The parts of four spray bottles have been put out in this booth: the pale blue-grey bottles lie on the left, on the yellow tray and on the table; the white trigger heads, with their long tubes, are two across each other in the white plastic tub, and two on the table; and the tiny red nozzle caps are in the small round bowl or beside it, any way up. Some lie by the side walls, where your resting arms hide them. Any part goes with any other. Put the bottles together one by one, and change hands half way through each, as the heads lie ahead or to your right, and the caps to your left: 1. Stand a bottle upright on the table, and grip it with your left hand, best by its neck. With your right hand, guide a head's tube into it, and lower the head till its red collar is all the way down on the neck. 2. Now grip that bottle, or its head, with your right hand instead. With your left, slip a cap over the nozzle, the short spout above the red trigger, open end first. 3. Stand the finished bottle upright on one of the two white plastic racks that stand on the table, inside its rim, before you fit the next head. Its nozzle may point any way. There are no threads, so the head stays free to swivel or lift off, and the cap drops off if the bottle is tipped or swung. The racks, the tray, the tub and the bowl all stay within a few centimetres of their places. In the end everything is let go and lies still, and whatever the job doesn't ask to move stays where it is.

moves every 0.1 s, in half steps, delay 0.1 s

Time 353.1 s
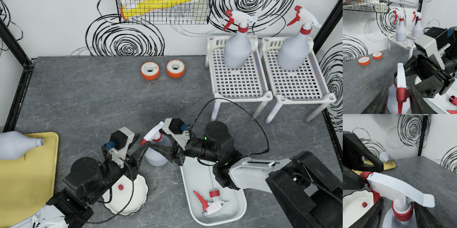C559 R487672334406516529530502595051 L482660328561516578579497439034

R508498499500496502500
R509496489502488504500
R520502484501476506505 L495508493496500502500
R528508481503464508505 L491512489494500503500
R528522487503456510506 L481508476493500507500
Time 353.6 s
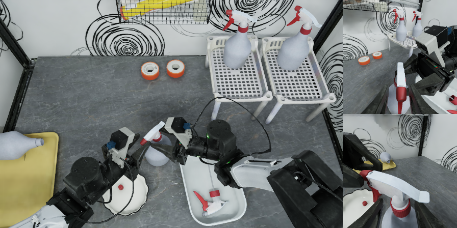C559 R491672335404514523523503597056 L481661328561518578579497439034

R517540492503448510500 L472500463493500507500
R503534492503454508500 L456492459496500518500
R497520492505460509500 L446496460495500528500
R496504483507472509500 L422520479492496553500
R498502486505480507500 L404538495488492573500
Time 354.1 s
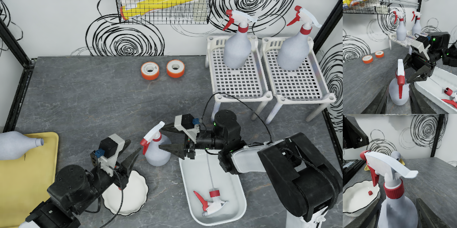C559 R492677336401510504505504600058 L474657321558521579580503440034

R501506488504488502500 L380550513481494594507
R501508494502492502500 L365556515474498608507
R502510496500494502500 L352566513463508613508
R502510498 L352574507453516611500
R502510498 L349580503440528604506
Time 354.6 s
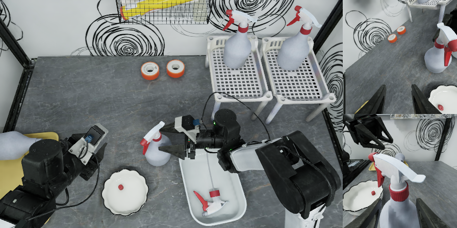C559 R492678335400508500500502600058 L443664330522562575569545443045

R502504500 L351574497431538595500
L349566497423546580507
L352560493418554567505
L352556493414556549507
L352552493414558533500
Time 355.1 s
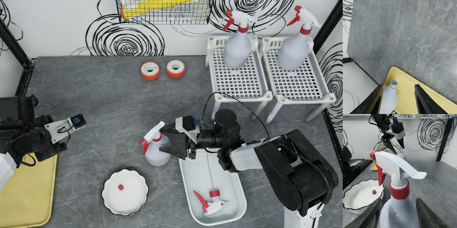C559 R492677335400508499499502600058 L414674338498591541538538416054

L370544493422554517505
L388538489429548506500
L428526478446538498500
L455516471457530493500
L486506460469520492500
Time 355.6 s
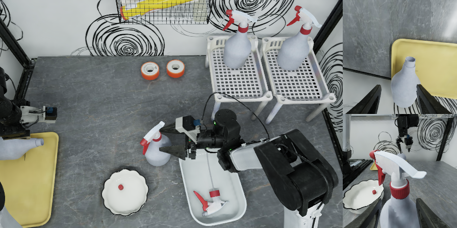C559 R492678335400508499499502600058 L390682345495599509516510402058

L500500464477514493500
L506500462483508494500
L506500468485504494500
L505500472487502494500
L505498474489502495500
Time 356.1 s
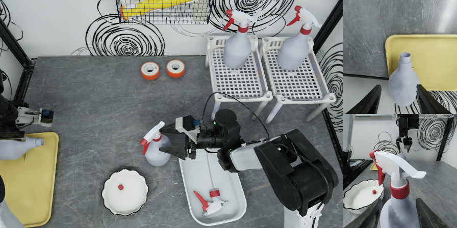C559 R492678335400508499499502600058 L389682343496600503511504401058

L504500478491502495500
L502500484492500497500
L501502490
L500502496
hold
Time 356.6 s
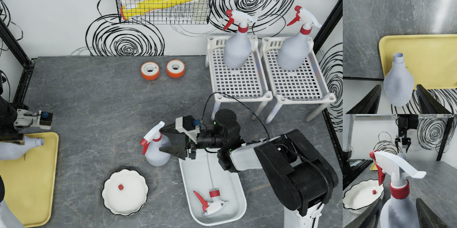C559 R492678335400508499499502600058 L390682341498600499510499401059

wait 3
R494502501 L497510506
R490502503 L497518512504500500500
R478502502 L495540511
R466500500 L495556511
R466500496500498500495 L497570506502500500496
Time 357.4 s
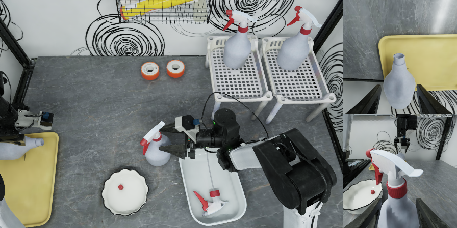C559 R491678336400508500500503600058 L389686341498600499510499401059

R470500495500498500495 L499574506
R482498496 L499564508504500500494
R490498499 L499552508
R490498497 L497536510
R491498495 L497526508
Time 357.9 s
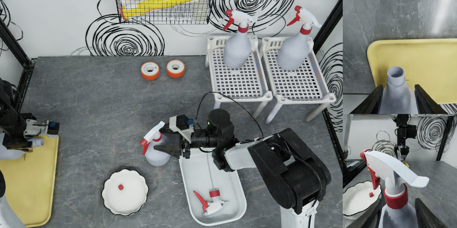C559 R488678336400508500500503600054 L390697340498600497511498401052

R491498495500498500494 L499516508
R491498495500498500494 L499512506
R493498495500498500488 L502510502
R496500498500498500488 L502510500
R500502498500500498488 L504510500
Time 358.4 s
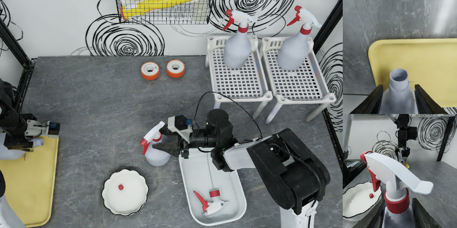C559 R487678335400508499499502600039 L389698341498600499511500401052

R500502500500500500488 L504510498
R500500500500500500488 L502508498
R500500500500500500488 L502504500
R500500500500500500494
R500500500500500500494
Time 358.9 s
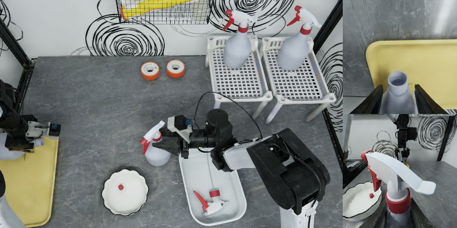C559 R487678335400508499499503600034 L389699341498600499511500401052

R500500500500500500494 L502500500500500498494
R500500500500500500504 L502500500498500498494
L502500500498500498488
L502498500498500498488
L502496500500500500488
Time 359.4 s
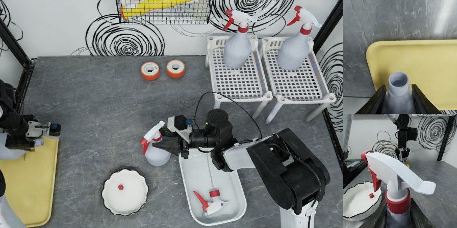C559 R487678335400508499499503600034 L389700341498600499511499401038

L502496500500500500488
L500496500500500500494
L500496500500500500494
R500496498498500498500 L502496500500500500494
R500492498496500498500 L500496502500500500504
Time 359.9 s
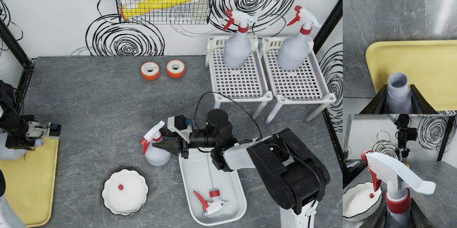C559 R487678335400508499499503600034 L389700341498600499510499401037

R500468498494500495500 L500496502
R502444496493500495500 L500496502
R503404494494500497500 L502490496498500500500
R502366496 L503482490496500500500
R500334498 L503456492
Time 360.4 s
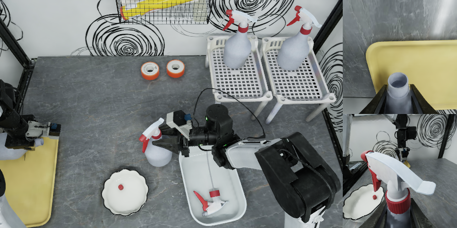C559 R487670335401511499500508600034 L390699341499600498510498401037

R500320498 L501432494
R502324496 L498414500
R505332494498500500500 L498408498504500502500
R520354498496508498500 L501424494
R536370502496516500500 L503440490
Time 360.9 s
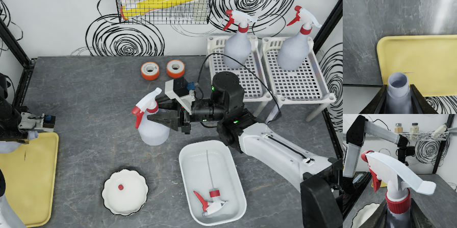C559 R486633337400509500501502600034 L389686342499600498511498401037

R575404513496534500500 L503458490
R606428524498548500500 L501472492
R639456536500562500500 L501480492
R653480537498570500500 L500482496
R657494540498572500500 L500482498
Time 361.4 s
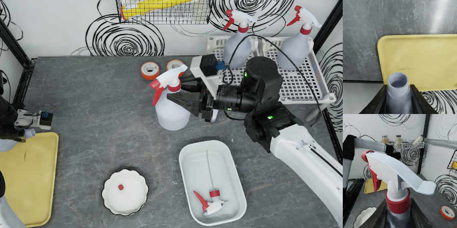C559 R505623342404509528528502596034 L389684341499600497510497401037

R656494542500574500500 L498482498506500503500
R658490542502576500500 L498482500506500503500
R660490540504576502500 L498486500
R665488539504578502500 L500496498
R669488539504578502500
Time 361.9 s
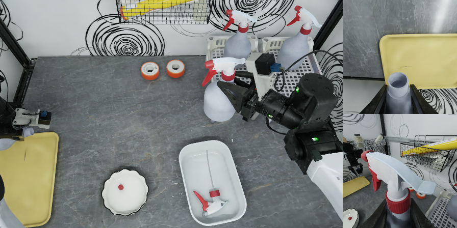C559 R536623351429511569570503571034 L389681341498600500511500401037

R669486537506578501500 L500506498
R667486533506578501500 L500506498
R666488529506578501500
R668486527506578501500
R668482527508578499500
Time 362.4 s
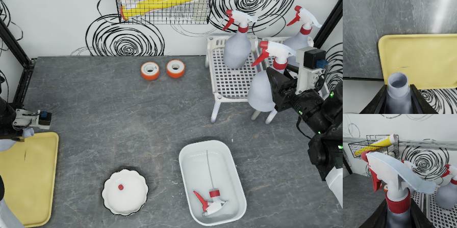C559 R571624360475513596597502525034 L389682341499600499510499401037

R668478527510578499500 L498500504
R652484529512570499500
R640480530516562498500
R608482538521546496500
R585486550523534497500
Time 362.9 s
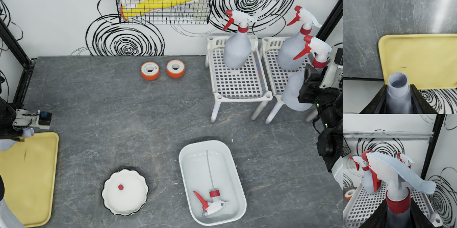C559 R594632366511519598599501489034 L389682341499600499510499401037

R560482573525522497500
R546476592525512495500
R538470589529508495500
R532468576531506495500
R523490543527504495500
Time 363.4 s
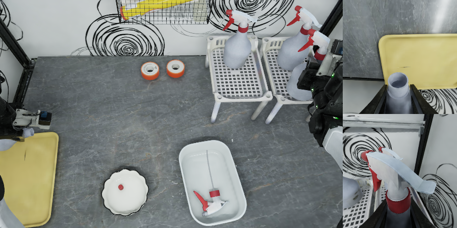C559 R602642383518518597598500482034 L389682341499600499510499401037

R519510524521504496500
R515508508521504496500
R512510497519504496500
R513506493516504498500
R511506493512504497500
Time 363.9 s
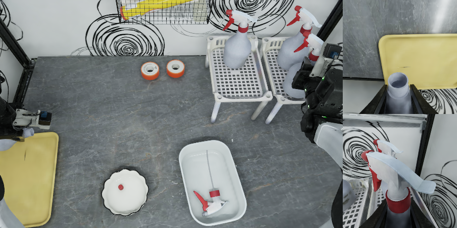C559 R603649387518513597598500482034 L389682341499600499510499401037

R513508493508504499500
R511508493506504499500
R511508493
R511508493
R511508493
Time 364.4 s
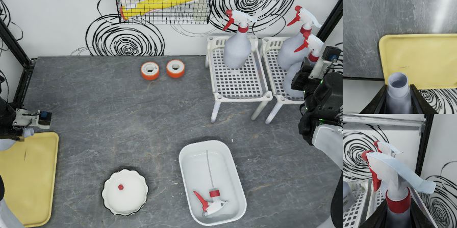C559 R603649387519510598598500481034 L389682341498600499510500401037

R511508493
R511508493
R511508495
R508506497
R506508499
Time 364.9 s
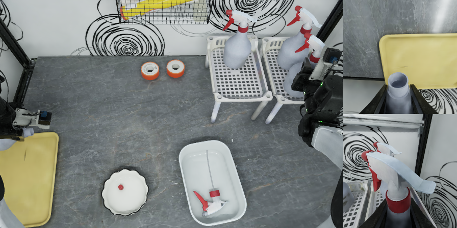C559 R603649386519508598598500481034 L389682341498600499510500401037

R504508498
R502508498
R502508498
R502508498
R502506500
R502508500
R500506500
R500506500
R500506500
R500506500
R500506500
R500506500
R500506500
R500506500
R500506500
R500506500
R500506500
R500502500 L513498512507494495500
R500500500 L525496525515488492500
R500500500498500502540 L557490547530482481500
R500500500498500502540 L590482562541476472500
R498490500502498500540 L628468575551474459500
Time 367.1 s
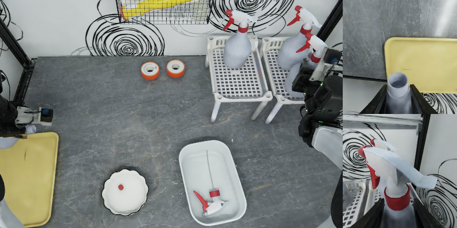C559 R605654386522515597598500478072 L394683345503600506516506402037

R494466503510496499517 L649450589560472450500
R491454505516494498509 L658442596563474441500
R489452505516494498500 L662442599560476434500
R490448503516494498500 L662440601555482426500
R492446499516496498500 L664436597549490421500
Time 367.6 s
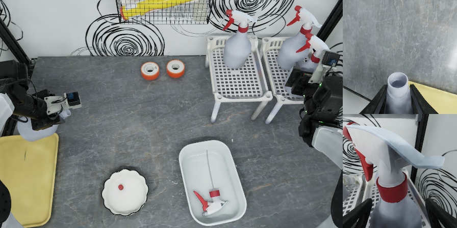C559 R605655385522516596598500478089 L422679359528589536533526409037

R491448495512496497500 L663430575546498417500
R491450489512496497500 L662428548540506414500
R487446472510496497500 L659432496532516411500
R485448458510496499500 L660424460528524411500
R481452437506498499500 L655418427524534412500
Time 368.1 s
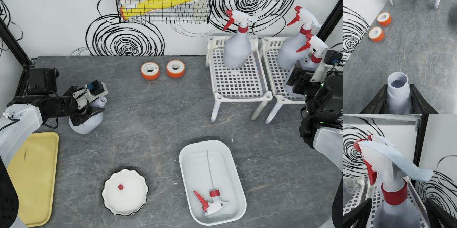C559 R604651383521513597598500478089 L450678362564562546544519412037

R476456425506498499500 L653412415522542414500
R476472413502498500500 L647418406515550421500
R474486409498498500500 L642424397510556427500
R466512408486496500500 L628432402507556438500
R458530411478496502500 L611444406504554446500
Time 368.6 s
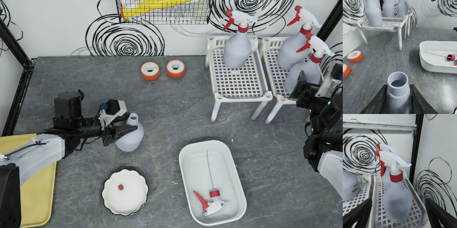C559 R601646366522512597598500478089 L479672344593527525526503403037

R438550406464492502494 L579470428502544462500
R418570404451488503494 L555492444501534472500
R403584394441486501488 L526508465504522482500
R398596384434486501491 L513518475505514489500
R397606376428488500489 L504518480505510491500
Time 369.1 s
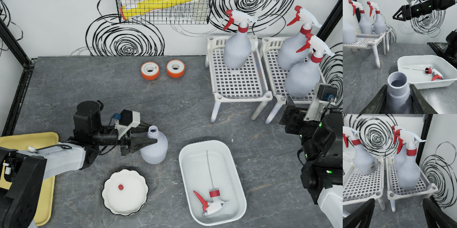C559 R584652348512533594599498488076 L490673337599513508509497400036

R402612370424488499493 L504514480505508493500
R406610369424490499489 L502504480507508495500
R410598369428492498492 L502496482507508495500
R412578373434494499489 L502492482507508495500
R415566378438494499493 L502492482505506494500
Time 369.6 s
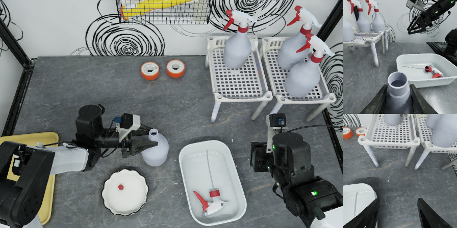C559 R559670325498570571600496507059 L490676336599511508508497400036

R417566380438494497489 L502494484504506496500
R415568382438494495492 L502496482504506496500
R424560393446496496491 L504496486502506496500
R430550404452496497494 L503496490
R454532430466500498495 L503498494
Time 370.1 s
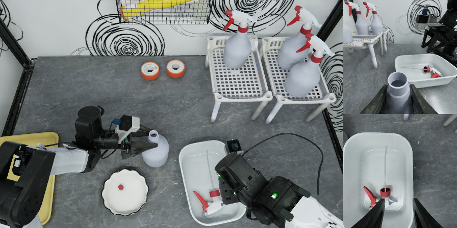C559 R539684304494591540598497520044 L490675335599509505505499400036

R467518450474500499500
R485504470486502500500
R492496483492502501500
R497492488
R499490492
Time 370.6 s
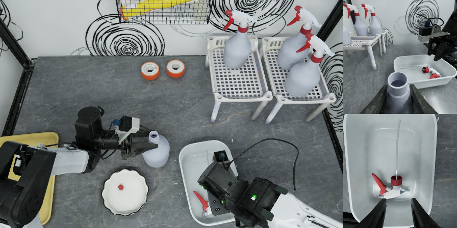C559 R535688298494595532598499519042 L490675334600509505505499400036

R499490492
R499490492
R499492494
R501496494
hold
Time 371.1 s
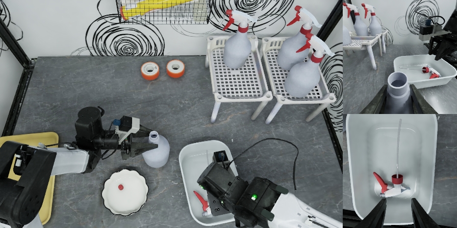C559 R535686298494595530598499520042 L490675334600509505505499400036

hold
hold
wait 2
R493506505502500502500 L500506502
R489512511504502504500 L500510502502500500500
R487522511 L500514502
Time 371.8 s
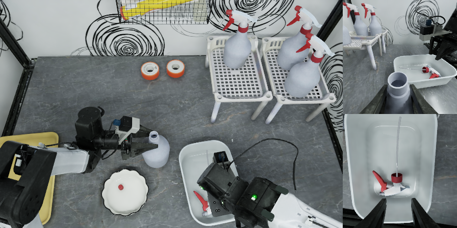C559 R535686298494595530598500520042 L490676334599509504505498400036

R489530509 L500514502
R496536504 L500510500
R500538500 L500508500
R502536500 L500506502
R502536500 L500506502
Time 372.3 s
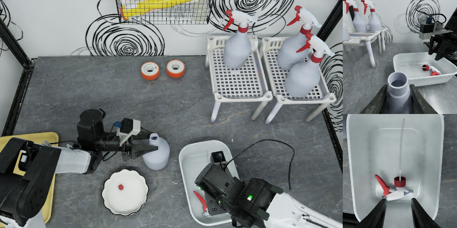C559 R533689299493595532598501519042 L490679334599509504505498400036

R502536498498500496500 L498508502502500500500
R504532498 L498508500
R504526498 L498508500
R506520499 L498508500
R506520499 L498508500
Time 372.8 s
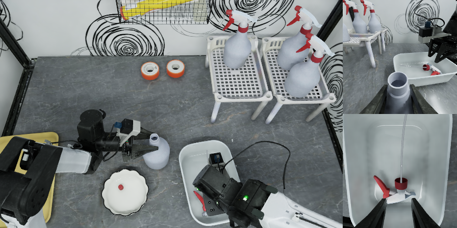C559 R532692299493595531598501519042 L490679334600509504504499400036

R508520497 L498508500
R508520497 L498508500
R508516497 L498508500
R504508500 L498508502
L498508502
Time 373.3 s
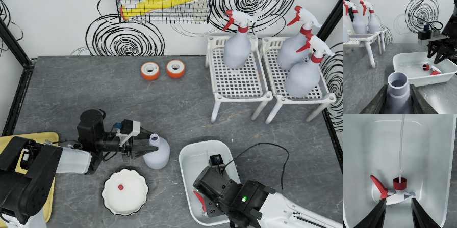C559 R533694298494595530598500519042 L490679334600508504504500400036

L498508502
L500506504
L500506502
L500506502
L498506502
L498506502
L500506500
L500506500
R498504504502500500500 L500506500
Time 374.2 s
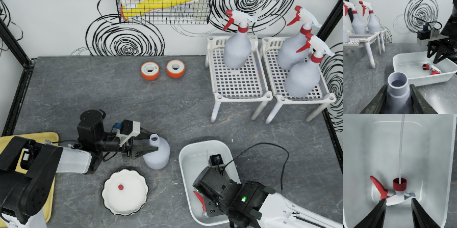C559 R533695299494595531598500519042 L490679334600508503503500400036

R495510507502500502500 L500506500
R492522513 L500506500
R492530517502498504500 L500506500
R492536519 L500506500
R494538521 L500506500
R490534519 L500506500
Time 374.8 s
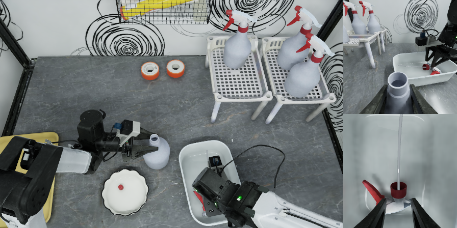C559 R534701300496595531598498519042 L490679334600508503503500400036

R488528517501498506500 L500506500
R487516513501498506500 L500506500
R489510511 L500506500
R491504507 L500506500
R493502505 L500506500
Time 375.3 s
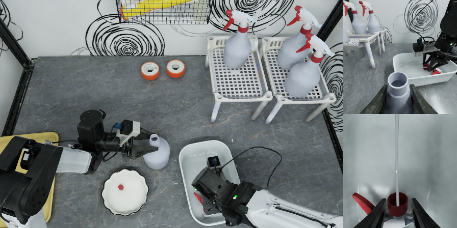C559 R533706302495595532598499518042 L490679334600508503503500400036

R494500503 L500506502
R494500501 L500506502
R496500502498498502494 L500506502
R496500502498498502494 L500504500
R496500502498498502488 L500504502
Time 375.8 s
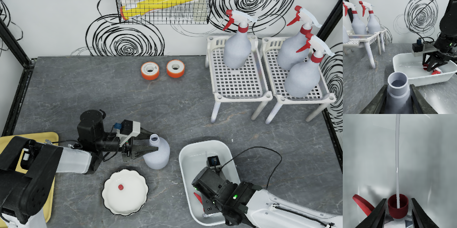C559 R533706302495595532598499518037 L490679334600508503503500400036

R494498501498498502488 L500504502
R494496501500498502488 L500504502
R494496501500498502488 L500504500
R494496501500498502494 L500504500
R496496502500500502494 L500504500
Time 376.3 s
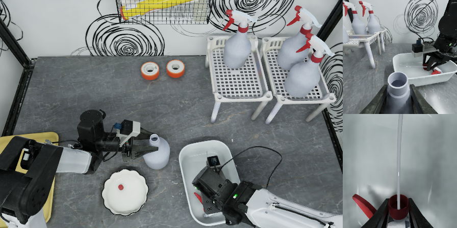C559 R533706302494595531598499520031 L490679334600508503503500400036

R503488494496500500494 L500504502
R509480489494500495504 L500504502
R509448489496500496500 L500504502
R509418493 L500504500
R504396496502502500500 L500504500
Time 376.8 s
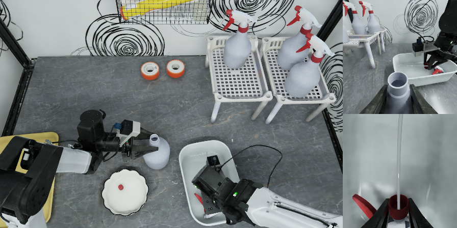C559 R533701301494596529598500520031 L490679334600508503503500400036

R502392496504502500500 L500504500
R511422491 L500504502
R515450488499502494500 L500504502
R520476486497502494500 L500504500
R517488488499502494500 L500504500
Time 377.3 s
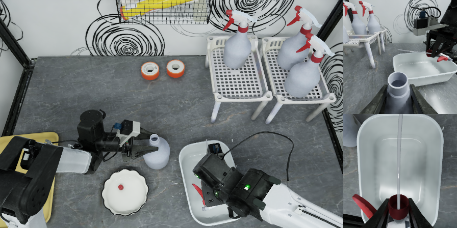C559 R531686302492595531598502520031 L490679334600508503503500400036

R513488493 L500504500
R506486497 L500504502
R504486498 L500504502
R504486500 L500504500
R502488500 L500504500
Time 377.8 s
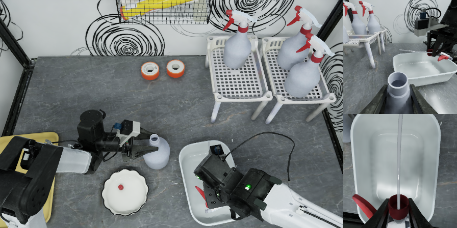C559 R533685301493595530598501520031 L490679334600508503503500400036

R502492502 L500504500
R502496502 L500504502
L500504502
L500504502
L500504500
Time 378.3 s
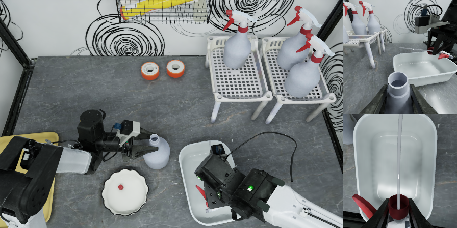C559 R533685302494595531598500519031 L490679334600508503503500400036

L500504500
R514498504498510500500 L500504500
R525496507496520498500 L500504502
R552486518496540498500 L500504502
R575480531496558498500 L500504502
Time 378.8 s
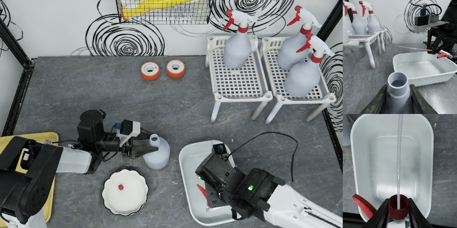C559 R535684303496595531599500512031 L490679334600508503503500400036

R601470548498582500500 L500504500
R616462557498596500500 L500504500
R624476562498604502500 L500504500
R624496562496604502500 L500504500
R623542554492602499500 L500504500
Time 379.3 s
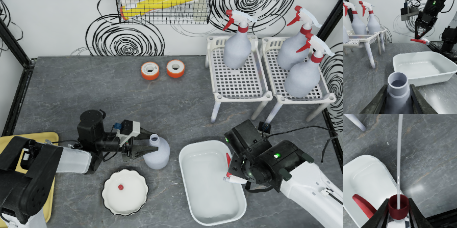C559 R556676317512594531588504452031 L490679334600508503503500400036

R621568550492600499500 L500504502
R615588547494596499500 L500504502
R609596553498594500500 L500504502
R595598551500582500500 L500504500
R585596550500574500500 L500504502
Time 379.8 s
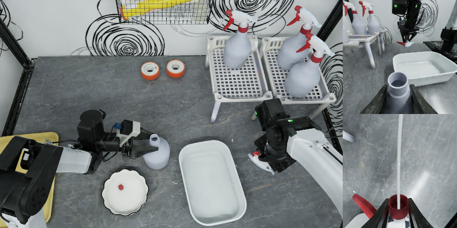C559 R581694326527596508538497407031 L490679334600508503503500400036

R562580539504554500500 L500504502
R543568529504538498500 L500504502
R523552513502520498500 L500504500
R514548504500512498500 L500504500
R511540495498506500500 L500504500
